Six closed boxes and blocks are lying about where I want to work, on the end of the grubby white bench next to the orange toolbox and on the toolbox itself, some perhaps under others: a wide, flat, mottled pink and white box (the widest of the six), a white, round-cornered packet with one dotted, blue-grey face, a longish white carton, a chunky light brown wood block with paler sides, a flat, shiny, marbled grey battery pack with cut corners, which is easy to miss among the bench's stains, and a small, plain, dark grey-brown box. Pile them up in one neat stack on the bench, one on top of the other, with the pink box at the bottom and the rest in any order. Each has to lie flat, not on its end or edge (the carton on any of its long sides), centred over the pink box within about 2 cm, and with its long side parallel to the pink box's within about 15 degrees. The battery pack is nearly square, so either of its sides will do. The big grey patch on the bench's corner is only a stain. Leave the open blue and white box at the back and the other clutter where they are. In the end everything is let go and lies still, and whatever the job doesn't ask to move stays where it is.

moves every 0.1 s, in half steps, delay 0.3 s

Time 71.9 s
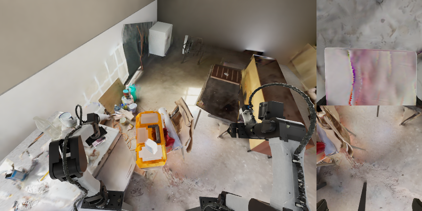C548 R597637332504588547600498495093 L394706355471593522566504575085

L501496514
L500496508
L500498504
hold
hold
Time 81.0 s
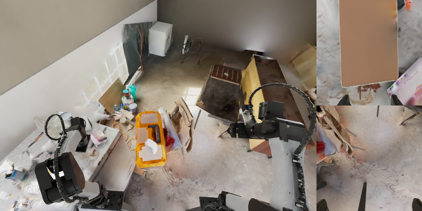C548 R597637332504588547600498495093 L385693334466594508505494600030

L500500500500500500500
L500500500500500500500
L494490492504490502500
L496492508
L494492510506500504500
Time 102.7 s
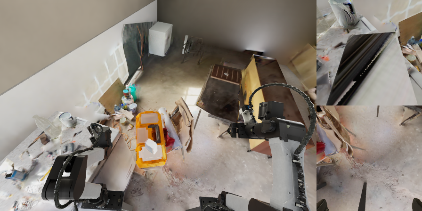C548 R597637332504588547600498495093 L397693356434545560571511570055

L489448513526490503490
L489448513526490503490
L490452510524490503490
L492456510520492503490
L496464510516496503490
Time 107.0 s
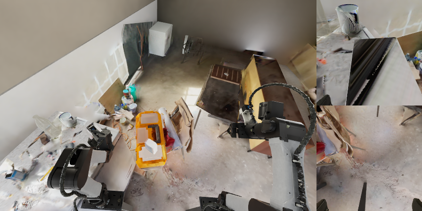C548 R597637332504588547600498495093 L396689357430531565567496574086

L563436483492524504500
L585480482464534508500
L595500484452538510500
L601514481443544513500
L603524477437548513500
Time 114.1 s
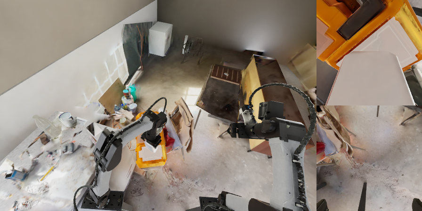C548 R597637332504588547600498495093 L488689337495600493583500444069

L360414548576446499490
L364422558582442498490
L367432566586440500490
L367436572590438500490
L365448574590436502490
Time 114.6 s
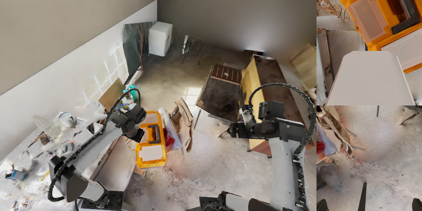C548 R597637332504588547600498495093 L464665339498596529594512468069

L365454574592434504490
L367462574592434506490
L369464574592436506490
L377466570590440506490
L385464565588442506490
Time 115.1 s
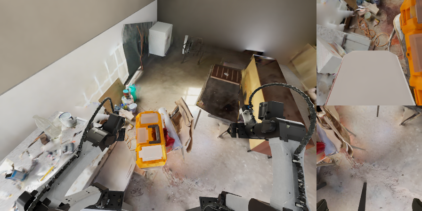C548 R597637332504588547600498495093 L434664345474574562596523514069

L397462561584450508490
L402462556582454508490
L408466550576458509490
L414468544572462509490
L430460537564468507490
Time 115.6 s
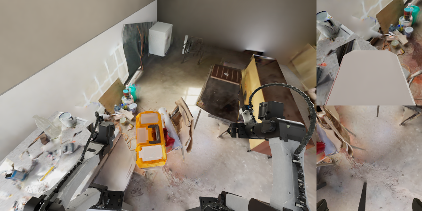C548 R597637332504588547600498495093 L414672351450553569586519548069

L439456531558474507490
L453456520548480506490
L461458514542484506490
L472456507534490504490
L482454505530492505490
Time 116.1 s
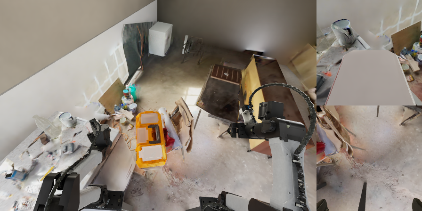C548 R597637332504588547600498495093 L400677358435535567574509566069

L488454503526494505490
L492458502524496503490
L492462500522494503490
L492464498522494503490
L492464500520494503490
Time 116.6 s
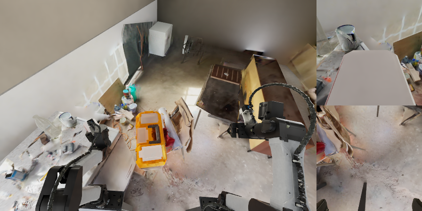C548 R597637332504588547600498495093 L397677359432530567572505569069

L494468500518496501490
L496470502516498501490
L498476502512500501490
L500484502508500500490
L500490502
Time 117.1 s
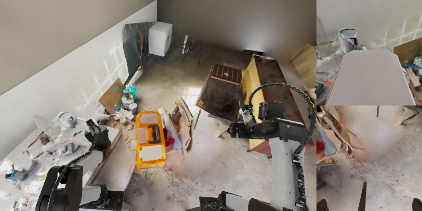C548 R597637332504588547600498495093 L396674359431525567570503571069

hold
hold
hold
hold
L502520500
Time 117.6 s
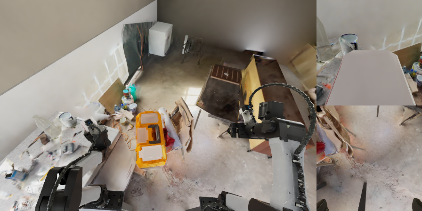C548 R597637332504588547600498495093 L396672359430522568570500572069

L500538498498502502490
L500550496
L500556498
L502536502
L502516504
L502508504
L502510502
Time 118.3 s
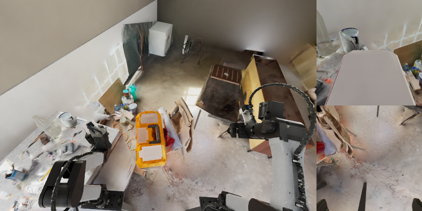C548 R597637332504588547600498495093 L395679358430523568570501572069

L502514502
L504518500494504500490
L504518500494504500525
L504520500494504500525
L502516502494504500522
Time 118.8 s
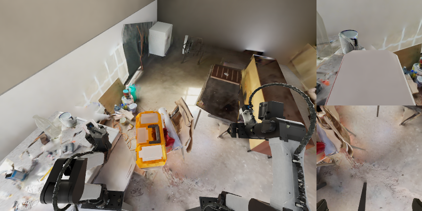C548 R597637332504588547600498495093 L395678358430520568570498572069

L502518500492502500500
L502516498492502500500
L502514498494502500500
L504496498500502500500
L504476496506502500500
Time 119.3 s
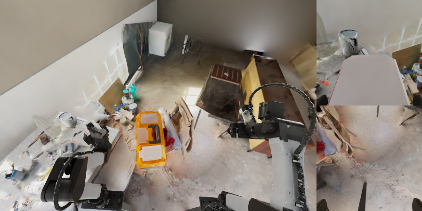C548 R597637332504588547600498495093 L395678358430520569570499571092

L506430494524502499500
L510388490538502500500
L501360482546500500500
L493354478548496500500
L471390473520496503500
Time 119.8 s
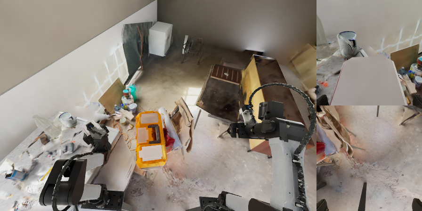C548 R597637332504588547600498495093 L396675358431517571571496570092

L455424474492496504500
L437470471462500506500
L435506473442508505500
L437546475424516499500
L443568475414522496500
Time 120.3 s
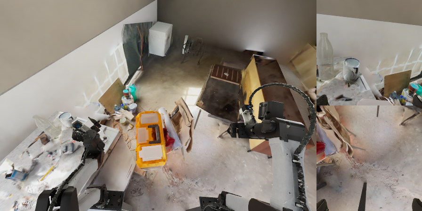C548 R597637332504588547600498495093 L390652352428502570568483571092

L453580476409530488500
L459584476411534484500
L461592476413540474500
L463596474416542468500
L461600470424544459500
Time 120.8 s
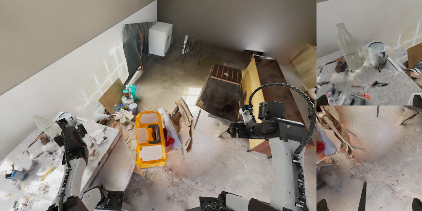C548 R597637332504588547600498495093 L372659344429532563570515570092

L461600468432546453500
L456608466446544446500
L456610466457542444500
L469600477474534453500
L482586491486528465500
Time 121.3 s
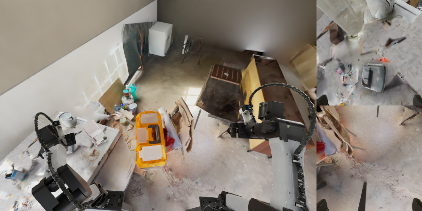C548 R597637332504588547600498495093 L356681337456578544587525543092

L500554506497520480500
L501528518502514490500
L501502518506508498500
L497490516506506500500
L497486516506504500500
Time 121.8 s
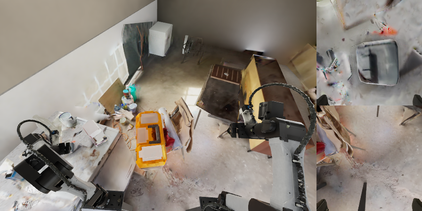C548 R597637332504588547600498495093 L350701332481591536595509529092

L497486512
L497488512
L497488512
L498490508
L502494504
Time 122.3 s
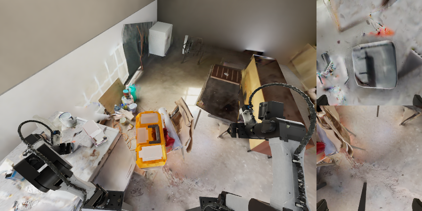C548 R597637332504588547600498495093 L350702333482591537596508527092

L504500502
L504502500
L504502498
hold
hold
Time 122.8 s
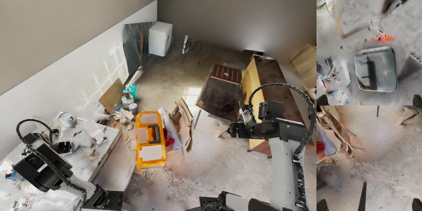C548 R597637332504588547600498495093 L349700334482590539596508526092

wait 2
L495508518498498498500
L488516539496494496500
L482526543496492494500
L486530539494488494500
L495542514490488492500
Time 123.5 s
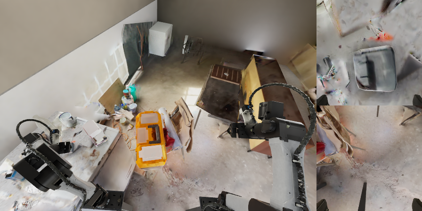C548 R597637332504588547600498495093 L349701335483591539596506526092

L496548498488490491500
L500550492488492491500
L501548488488494493500
L500530490492496496488
L498516492494496498488
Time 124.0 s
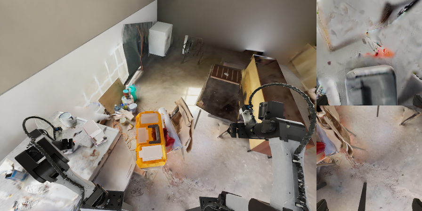C548 R597637332504588547600498495093 L349708341488593535596501529092

L496508494496496500493
L496506494
L496506494
L496506494
L496506496
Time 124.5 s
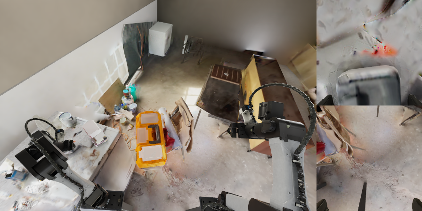C548 R597637332504588547600498495093 L349712340491594533596499529081

L498504496
L498500498498498502460
L498500498498500502460
L498498500500500502460
L498498500500500502460
L498498500500500502460
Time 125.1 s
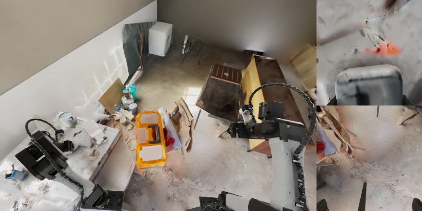C548 R597637332504588547600498495093 L349713340491595531595499531064

L498484500502500506490
L498468500504500508490
L504424504509498514490
L510382506513498519490
L523336515515490515490
L531308525515484511490
L541302532510474504490
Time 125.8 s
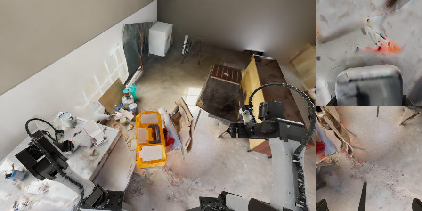C548 R597637332504588547600498495093 L350711339490595530595501532064

L549306532508468500490
L567320527506462496490
L583332518502458492490
L607356521502456492490
L621374527500454492490
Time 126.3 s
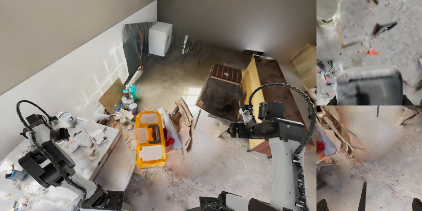C548 R597637332504588547600498495093 L355680345481593531591505541064

L635426530500456492490
L635466530500456492490
L609508523500458494490
L583524518502462498490
L549524512504468502490
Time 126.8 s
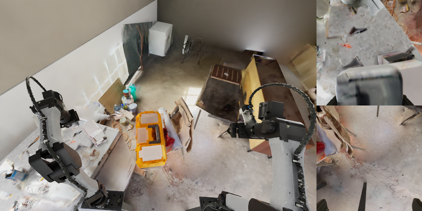C548 R597637332504588547600498495093 L378659356480594526582502557064

L520512509506474506490
L499494512510482508490
L490486510512488507490
L488486507510492506490
L490488504508494506490
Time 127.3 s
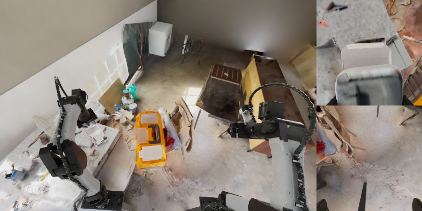C548 R597637332504588547600498495093 L396665359481596518573502568064

L492486504508496506490
L492486504508498506490
L492486502506498506490
L496486502506500504490
L498486500506500504490
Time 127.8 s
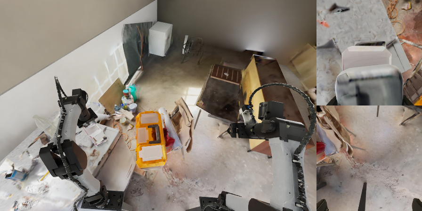C548 R597637332504588547600498495093 L395666360479596519570502571064

L500486498
L500488498
L500492500
hold
hold
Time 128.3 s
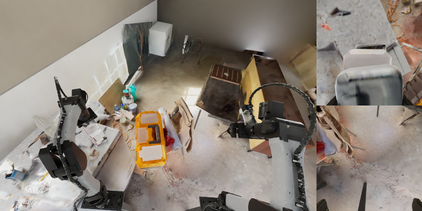C548 R597637332504588547600498495093 L395664360477595521570501572064

hold
L502522498
L504544496498502500490
L504554494
L504548496
L500526504
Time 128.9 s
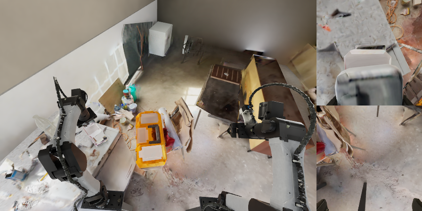C548 R597637332504588547600498495093 L395665360476595522570501572064

L498516506
L498514504
L500514504
L500514502
L500514500
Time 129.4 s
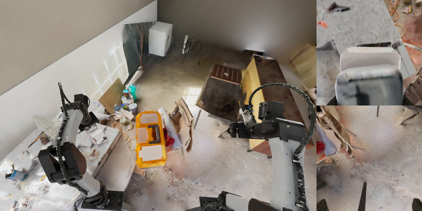C548 R597637332504588547600498495093 L395672359476595522570501572064

L500514500496500500530
L500514500496500500530
L500514498496500500526
L506516492494502498500
L508516490492502496500
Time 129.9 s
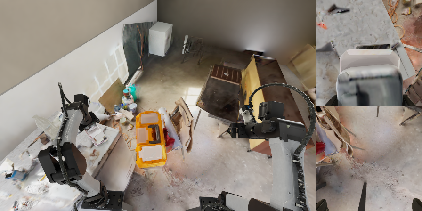C548 R597637332504588547600498495093 L394671359475594523570501572079

L508512492494502496500
L506492494500502498500
L506476494504502500500
L504434496518500503500
L502390498532500509500
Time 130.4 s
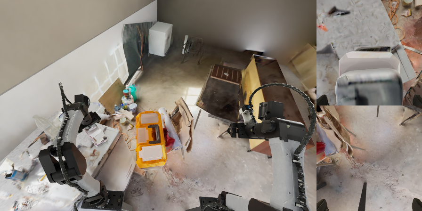C548 R597637332504588547600498495093 L394672360475594523569501572092

L465378514540496508500
L425386531542492506500
L386450545536492502493
L364508550530496499493
L364558550528504499480
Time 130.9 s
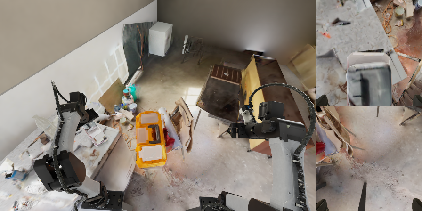C548 R597637332504588547600498495093 L393660360471589535569494572092

L368580548530510503483
L375582536535512510478
L375570532539514518486
L377560522541514526492
L377554516541512532500
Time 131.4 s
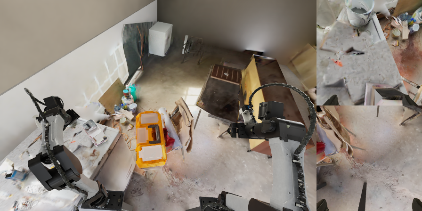C548 R597637332504588547600498495093 L366666362468583545562483577067

L380552501538512540500
L381546491536512544500
L381542477532512551500
L376540468529512555500
L378538459525512557500
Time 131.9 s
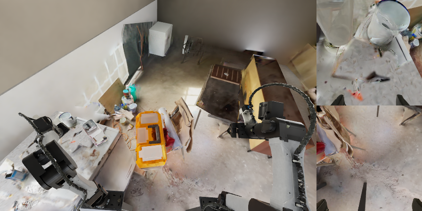C548 R597637332504588547600498495093 L344686357460572556564478574057

L380536457521512557500
L395528473516512549500
L409520488514514541500
L437504513511514532500
L447488526511514528500
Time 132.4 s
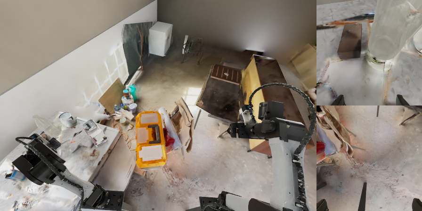C548 R597637332504588547600498495093 L322703344445557561567486573057

L463472528511512522500
L473472521509510518500
L483480515507508512500
L486484511506506510500
L488486511506506510500
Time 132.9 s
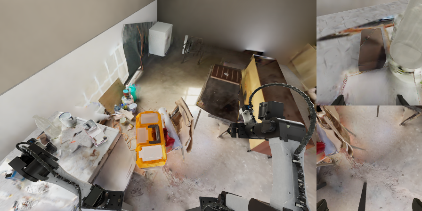C548 R597637332504588547600498495093 L313708343441549564570492571057

L488488511506506508500
L490490508504506508500
L492492504502504504500
L496494500
hold
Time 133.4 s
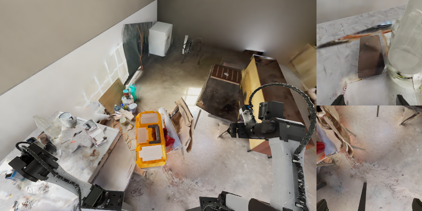C548 R597637332504588547600498495093 L312707344441546566572493569057

hold
hold
hold
L492508508498496500500
L483514517498492502500
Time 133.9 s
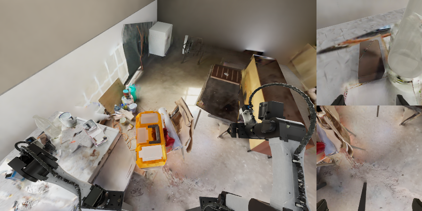C548 R597637332504588547600498495093 L311706345441544567573494568057

L473522527496490502500
L469528529496488502500
L471526533498490502500
L473522529498492500500
L475518521500492500500
L479514517500492498500
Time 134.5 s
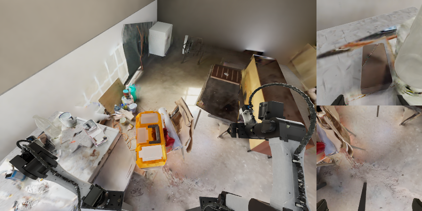C548 R597637332504588547600498495093 L307709348438544565571496570057

L489514513500494496495
L494514510500494496495
L500514506500496494495
L502514502498496494500
L502512502498496494500
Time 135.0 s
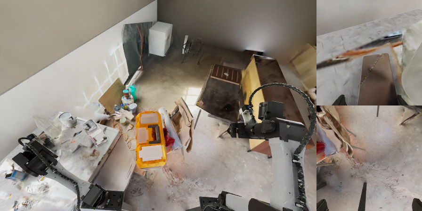C548 R597637332504588547600498495093 L302711352436543564570498571053

L504512502498496494500
L504512502498496494500
L504512500498496494500
L504510500500496496460
L502508498500498498460
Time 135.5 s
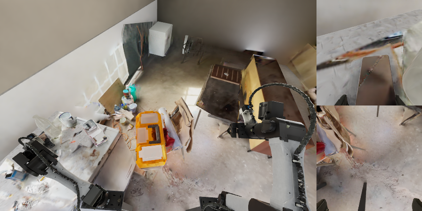C548 R597637332504588547600498495093 L302711353436543564570497571050

L500504498500498498462
L500504498500500500462
L500504498500500500462
L510494490
L517482479500498500490
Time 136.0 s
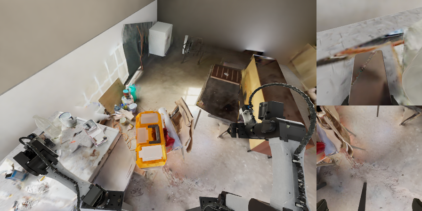C548 R597637332504588547600498495093 L302712353436544563569496572039

L542450454500496498490
L565420431498494496490
L591382434
L598350448502498506490
L609336481505500512490
L620346503504500510490
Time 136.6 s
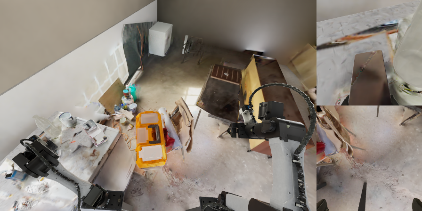C548 R597637332504588547600498495093 L312708345438550560567495574039

L631362520502500506490
L635378520
L631384510
L626390502496494498490
L630398500494492498490
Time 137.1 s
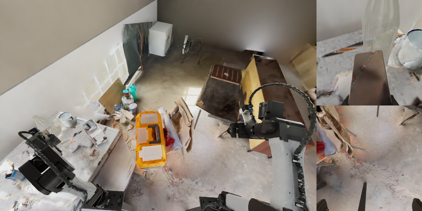C548 R597637332504588547600498495093 L333680346436544563569497572039

L630400500494490498490
L634406504496490500490
L638412502498488500490
L640448500496484500490
L638476498496482500490
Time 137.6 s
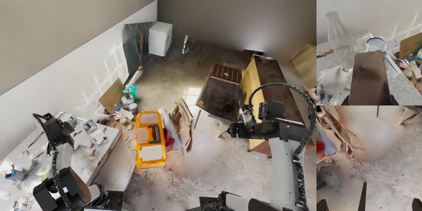C548 R597637332504588547600498495093 L362658353438544565572498570039

L608510489498480502490
L577524482500478504490
L531528479504478504490
L505536478502480504490
L489524478502484504490
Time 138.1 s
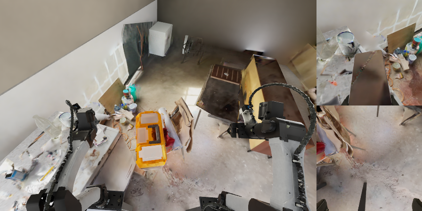C548 R597637332504588547600498495093 L397652360441546566574499567039

L489500486506488504490
L490486490510492504490
L492484492508494504490
L494486492508496504490
L494488492506496502490
